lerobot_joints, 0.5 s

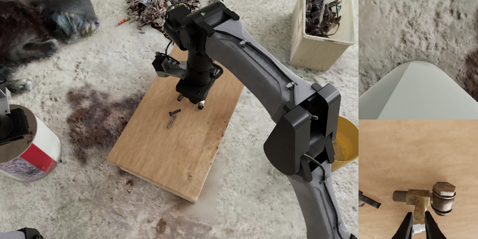R joints 36 134 134 -87 -1 -27, 373 -38 129, 1 4 -100, 89 -46 -1, 18. L joints 19 87 55 -40 1 0, 298 420 77, 28 10 -96, 33 -94 0, 13. Camera 2 -3 723, 46 1 -89, 0 -100 -1
{"right_j1.pos": 35.5, "right_j2.pos": 134.3, "right_j3.pos": 134.1, "right_j4.pos": -87.0, "right_j5.pos": -1.0, "right_j6.pos": -27.4, "right_grip.pos": 19, "left_j1.pos": 19.5, "left_j2.pos": 87.3, "left_j3.pos": 54.8, "left_j4.pos": -39.9, "left_j5.pos": 0.7, "left_j6.pos": 0.0, "left_grip.pos": 14}

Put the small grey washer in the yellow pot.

{"right_j1.pos": 35.5, "right_j2.pos": 134.3, "right_j3.pos": 134.1, "right_j4.pos": -87.0, "right_j5.pos": -1.0, "right_j6.pos": -27.4, "right_grip.pos": 1, "left_j1.pos": 19.6, "left_j2.pos": 88.6, "left_j3.pos": 54.9, "left_j4.pos": -39.9, "left_j5.pos": 0.9, "left_j6.pos": 0.1, "left_grip.pos": 25}
